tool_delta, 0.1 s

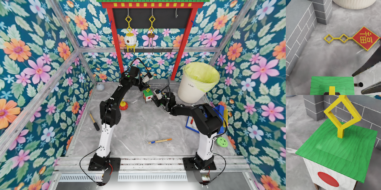R 96 699 523, -66 35 66, 70 -3 71, 30. L 46 597 564, 73 62 28, 34 1 -94, 5. Camera 799, 0 78 62, 100 0 0

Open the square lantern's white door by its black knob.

R491499505499498502501 L500500500500500500495
